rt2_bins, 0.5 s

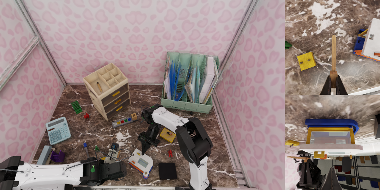R 178 -50 108, -60 37 -71, -53 -85 1, 0. L 122 97 88, 48 -12 -87, -27 -96 -2, 11. Camera -103 -57 912, 63 2 -77, 1 -100 -1

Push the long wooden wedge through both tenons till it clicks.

0 128 128 128 128 128 128 255 99 110 132 129 128 92 255
